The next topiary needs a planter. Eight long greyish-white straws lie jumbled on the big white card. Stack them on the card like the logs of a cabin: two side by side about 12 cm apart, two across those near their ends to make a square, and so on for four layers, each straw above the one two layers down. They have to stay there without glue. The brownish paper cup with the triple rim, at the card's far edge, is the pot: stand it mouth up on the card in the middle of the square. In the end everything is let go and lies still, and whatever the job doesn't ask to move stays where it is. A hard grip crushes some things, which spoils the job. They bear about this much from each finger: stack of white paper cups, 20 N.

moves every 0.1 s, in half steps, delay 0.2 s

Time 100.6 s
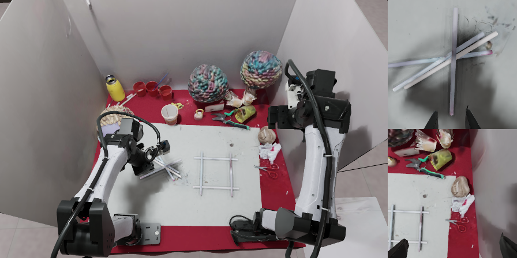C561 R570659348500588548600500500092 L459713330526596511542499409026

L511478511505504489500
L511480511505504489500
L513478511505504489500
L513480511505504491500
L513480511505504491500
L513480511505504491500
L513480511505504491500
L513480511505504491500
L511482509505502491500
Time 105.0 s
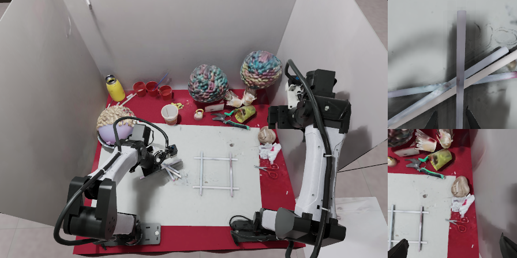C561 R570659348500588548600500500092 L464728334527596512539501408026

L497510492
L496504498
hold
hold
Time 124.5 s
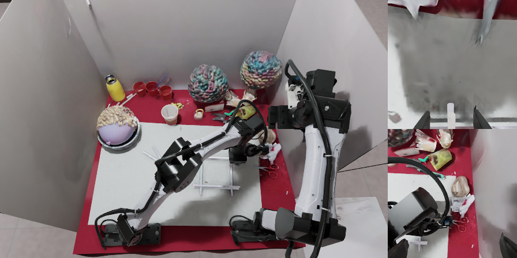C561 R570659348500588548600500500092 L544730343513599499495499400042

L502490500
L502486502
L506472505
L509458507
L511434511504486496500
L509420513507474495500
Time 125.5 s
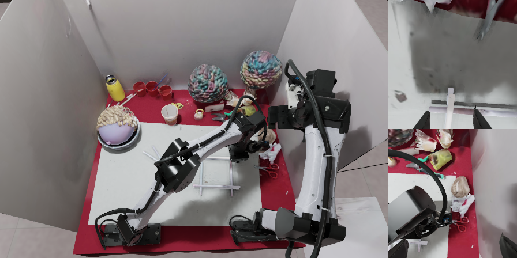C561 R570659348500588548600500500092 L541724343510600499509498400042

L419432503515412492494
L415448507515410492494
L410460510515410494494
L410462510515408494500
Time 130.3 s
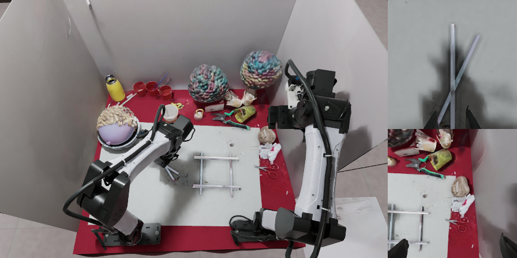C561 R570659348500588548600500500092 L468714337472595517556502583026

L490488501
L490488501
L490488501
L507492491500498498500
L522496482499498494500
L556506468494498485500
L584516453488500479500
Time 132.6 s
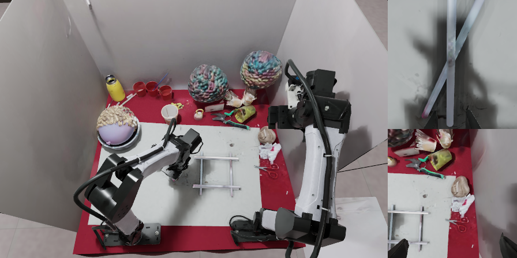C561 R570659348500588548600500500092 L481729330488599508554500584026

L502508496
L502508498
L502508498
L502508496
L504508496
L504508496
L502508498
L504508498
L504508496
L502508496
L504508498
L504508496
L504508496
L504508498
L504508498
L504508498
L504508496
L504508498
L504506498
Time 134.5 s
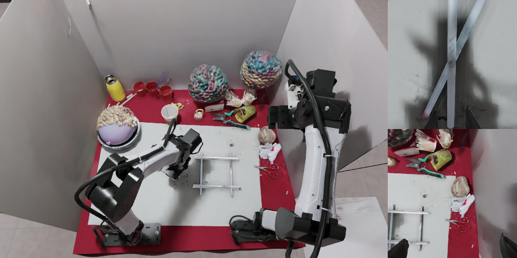C561 R570659348500588548600500500092 L480730329487599508554500584026

L504504498
L504504498
L504504500
L502504498498502498480
L502504500498502498480
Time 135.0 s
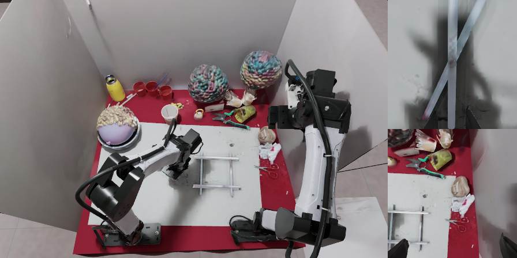C561 R570659348500588548600500500092 L481730329487599507554501584026

L502504498498502498493
L502504498
L502504498
L502504498
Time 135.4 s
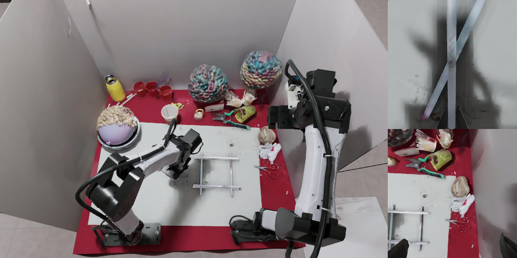C561 R570659348500588548600500500092 L481730329488599507554501584007

L504498500
L504490502
L506474505
L511458509
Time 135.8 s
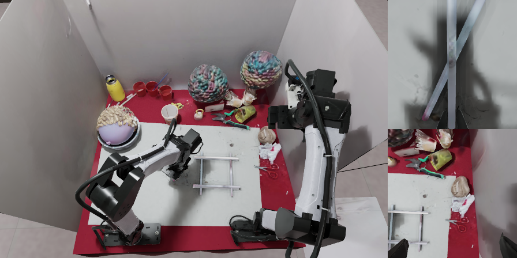C561 R570659348500588548600500500092 L481730329488599507555501584007

L531428510504516496500
L550406506509532495500
L590408486511552493500
L622418469513564493500
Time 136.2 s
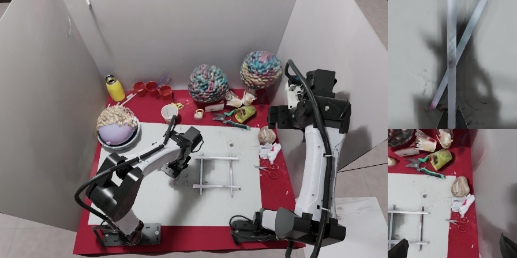C561 R570659348500588548600500500092 L480727328486599504555505583007

L640444457513570495500
L642466455512570499500
L640486455510570503500
L640492455509570505500
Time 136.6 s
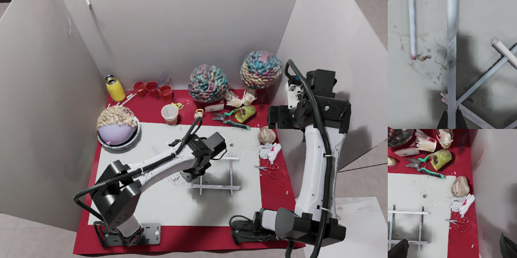C561 R570659348500588548600500500092 L501715321493599512582499558007

L635500459511568505500
L629508462512568503500
L598522473512556503500
L572530484510548501500
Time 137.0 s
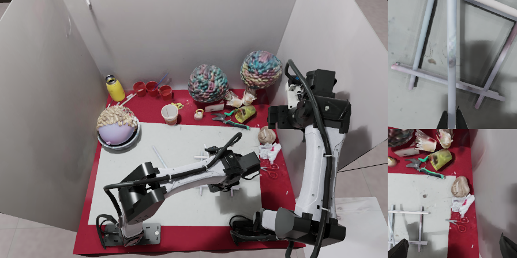C561 R570659348500588548600500500092 L524716312496599516597500523007

L545526497510534501500
L528522503508524501500
L516516504508516501500
L506518503506510503500
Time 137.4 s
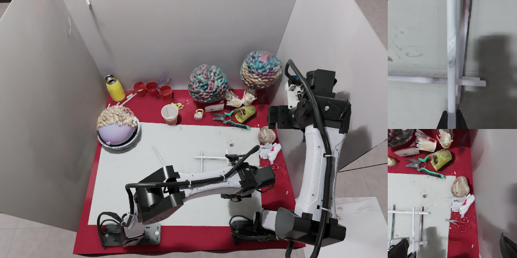C561 R570659348500588548600500500092 L534722308499598518600500501007

L498518500506506505500
L498516498506504505500
L500512500504504504500
L500510500504504504500
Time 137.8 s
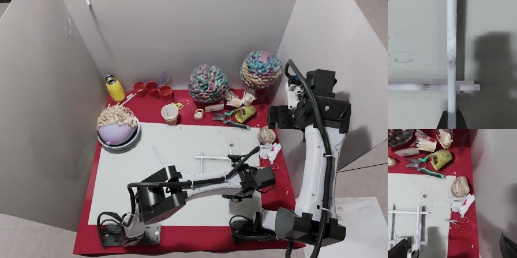C561 R570659348500588548600500500092 L535724309501598519600499497007

L500510500504504504500
L500506498
L500506500
L500506500
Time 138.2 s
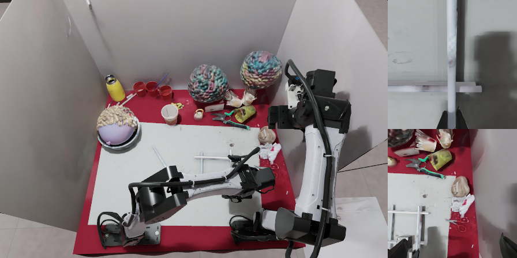C561 R570659348500588548600500500092 L535725309501598519600500496007

L500506500
L500506500
L500506498
L502504498
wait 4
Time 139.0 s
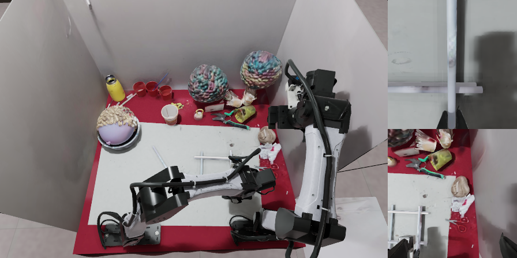C561 R570659348500588548600500500092 L535726309500598520600501496007

hold
hold
hold
hold
L502504502
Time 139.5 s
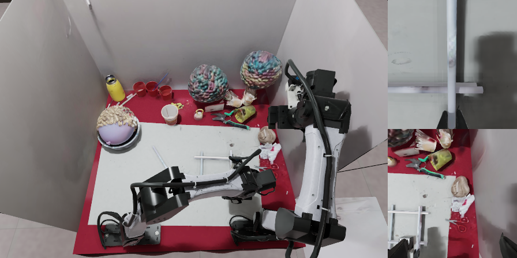C561 R570659348500588548600500500092 L535726309499598521600502495007

L502508500
L500510500
L496512500
L494510499500500500536
L494508499500500502536
L492506499500500502518
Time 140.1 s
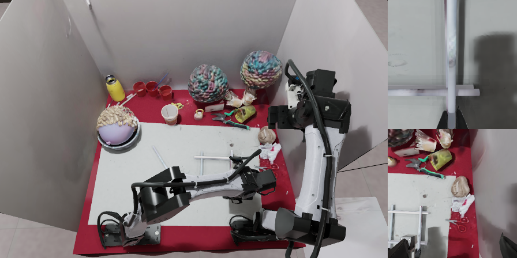C561 R570659348500588548600500500092 L536727309501598521600500495016

L494504497
L494504497
L494504497
L496498500
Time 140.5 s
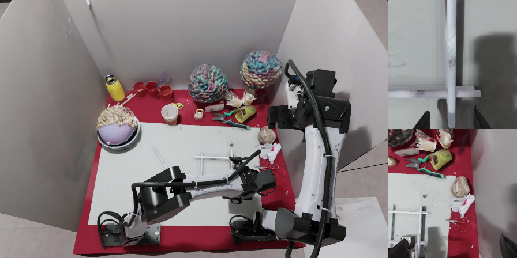C561 R570659348500588548600500500092 L536727309501598522600500495042

L498492500
L502478502
L508464503
L501438510500494496500
L490420517501490494500
L442424536501478492500
L405424556502468486500
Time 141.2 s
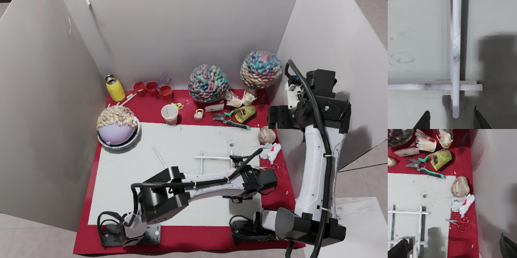C561 R570659348500588548600500500092 L534724309496598520600505495042

L368442566501460488495
L354468562499458492495
L353490556497460494495
L359496557497462492500
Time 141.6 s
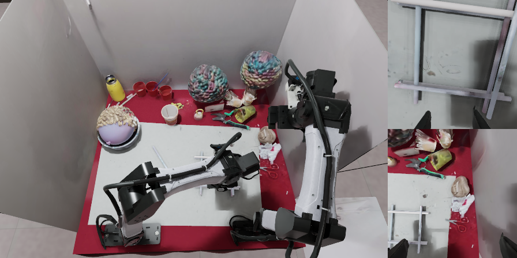C561 R570659348500588548600500500092 L518716317495598520599503510039

L363496555497464492500
L367496554497468492500
L369504552497470492500
L371512552497470492500
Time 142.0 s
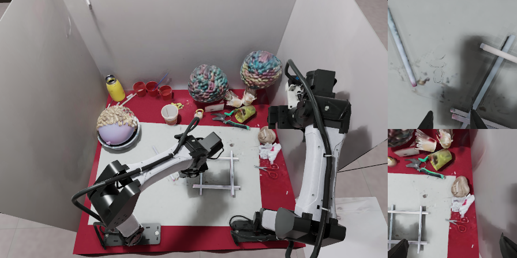C561 R570659348500588548600500500092 L492717328490598517594504535036

L397528543497476492500
L420540533499482492500
L458546517499492492500
L479550504495498493500
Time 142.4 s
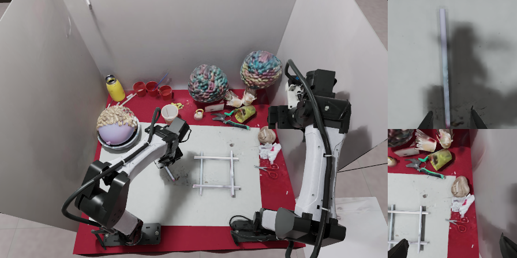C561 R570659348500588548600500500092 L472720337488598515586503551036

L494544495492502495500
L497536494494502495500
L498524496496500496500
L496520496496498496500
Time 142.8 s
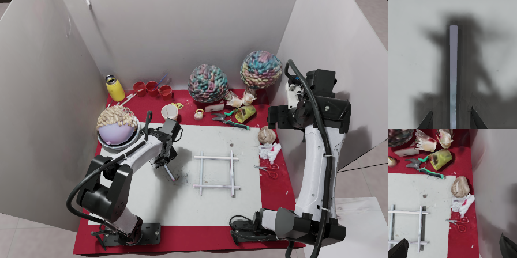C561 R570659348500588548600500500092 L467729340488598515584502554036

L498514498496498496500
L498512498497498494500
L498510496497498494500
L498508496497498494500
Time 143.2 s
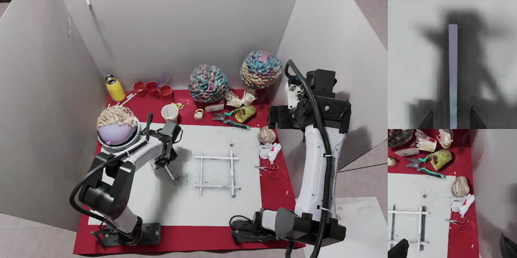C561 R570659348500588548600500500092 L466732341488598515585502553036

L499506494496498496500
L500504496498498496500
L500504496498498496500
L500504496498498496500
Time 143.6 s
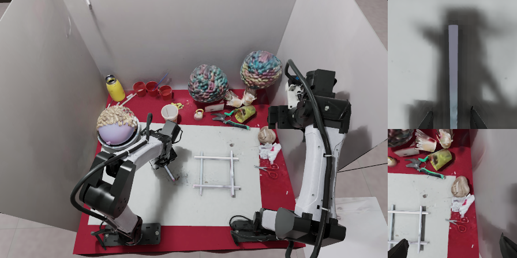C561 R570659348500588548600500500092 L466732341488598515585502553036

L498502496498498496500
L500502496498498496500
L500502496498498496500
L500502496498498496500
L500502496498498496500
L500502496498498496500
L500502496498498496500
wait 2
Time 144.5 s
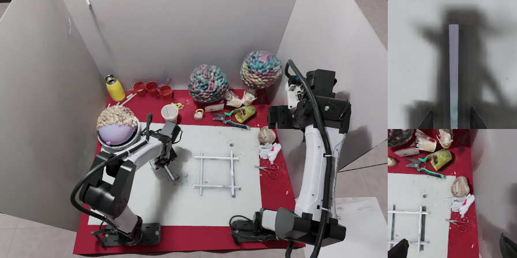C561 R570659348500588548600500500092 L466733341489598514585502553036

hold
hold
L500502496498498496470
L500502496498498496470
L496500496498498498490
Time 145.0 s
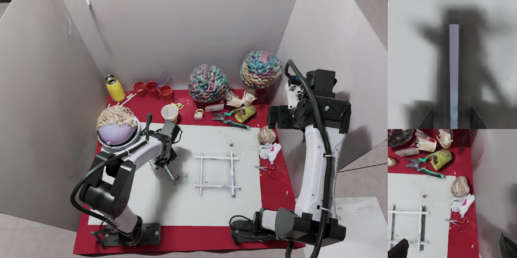C561 R570659348500588548600500500092 L466733341489598514585501553026

hold
L500500496
hold
L500494498
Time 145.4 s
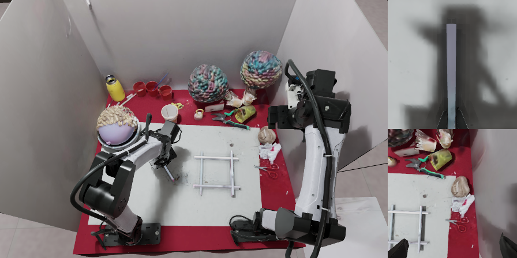C561 R570659348500588548600500500092 L466733341490598514584501554007

L500486500
L502472504
L505456511
L519422514504510496500
L534394518509522495500
L576386506513538493500
L615394495515550492500
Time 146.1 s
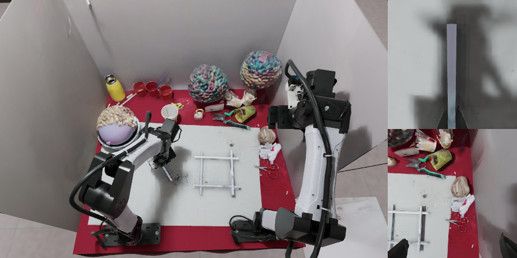C561 R570659348500588548600500500092 L466728338488599509585506552007

L641428482513554491500
L648452476511552493500
L642480476509548495500
L634504475506546499500
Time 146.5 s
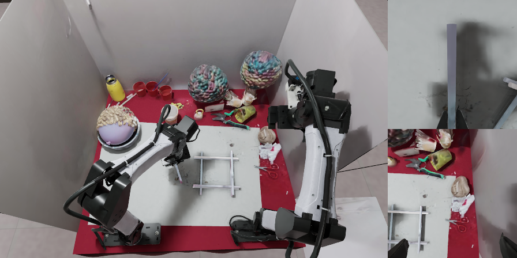C561 R570659348500588548600500500092 L483716336494599516596502528007

L599524483504536500500
L575528494506530497500
L542522505506520497500
L520522504504514498500
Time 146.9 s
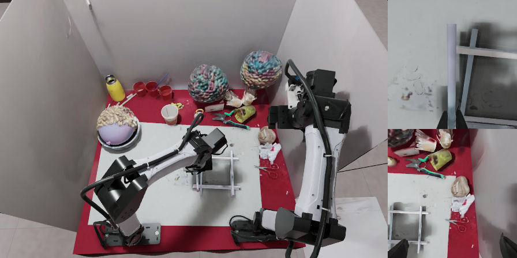C561 R570659348500588548600500500092 L503719330498598518600501503007

L506522497500510502500
L501522494500506504500
L503516494
L502512496
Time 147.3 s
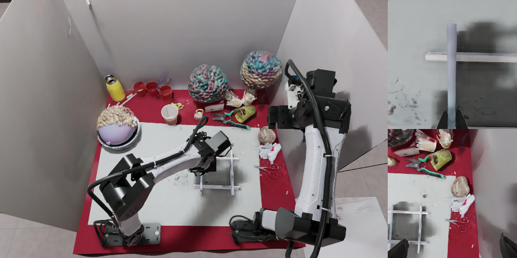C561 R570659348500588548600500500092 L506723331501598520600500497007

L502510496
L502508496
L502506496
L502502496
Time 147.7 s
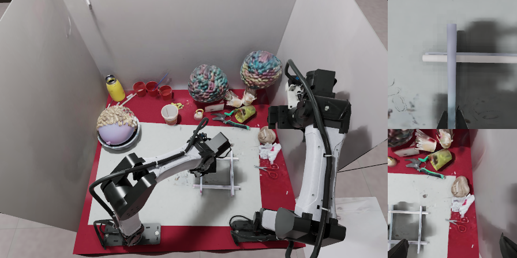C561 R570659348500588548600500500092 L506725331501598520600500497007

L502502496
L502502496
L502502496
L502502498
L502502498
L502500498
hold
L502506498
L502510500
L500514498
L500512498
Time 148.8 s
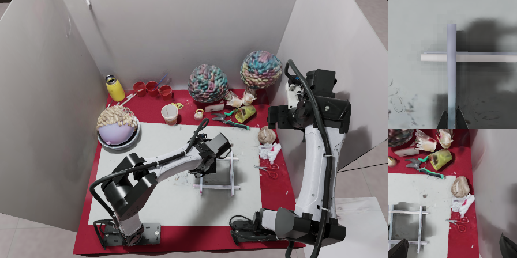C561 R570659348500588548600500500092 L507725331501598520600500496007

L500508498500502502536
L500504498500502502536
L500502498500502502518
hold
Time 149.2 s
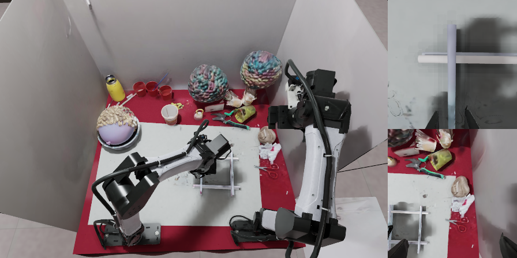C561 R570659348500588548600500500092 L507727331501598519600500496033

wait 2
L502496500
L504488502
L506476505
L511462509
L516434516507504495500
L518410520511508493500
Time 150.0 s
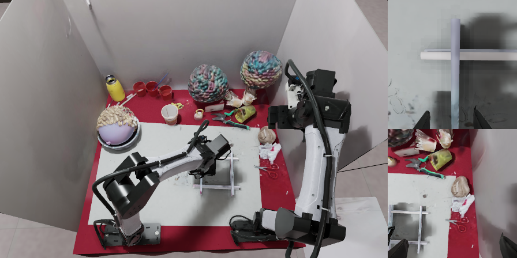C561 R570659348500588548600500500092 L506727330499598518600502496042

L493388544517518490509
L472368569526528485509
L446380603530534483520
L430402619530538485516
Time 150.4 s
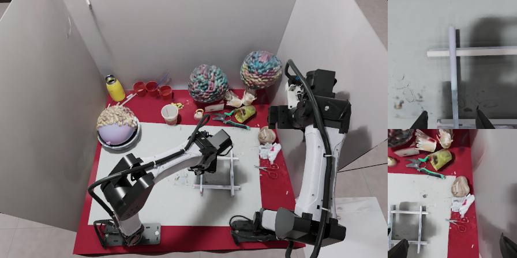C561 R570659348500588548600500500092 L505718332500598519599502490049

L426436625527544489524
L428452623527550489517
L430460621527552489516
L433466617525554491509
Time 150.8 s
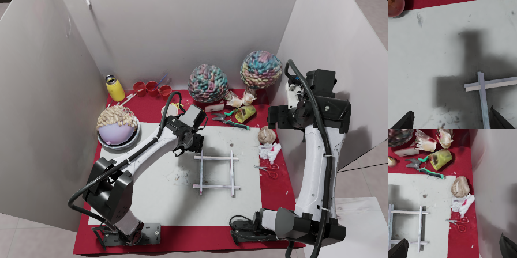C561 R570659348500588548600500500092 L491708352508595531598499478079

L439474612523554491505
L448480609523552491500
L464478589519544490500
L478472572519538490500
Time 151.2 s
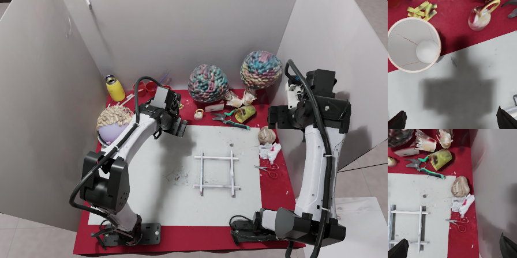C561 R570659348500588548600500500092 L478706369517591539593499462091

L492468557517530490500
L495468548515524492500
L498470538513516491500
L498472532511512491500
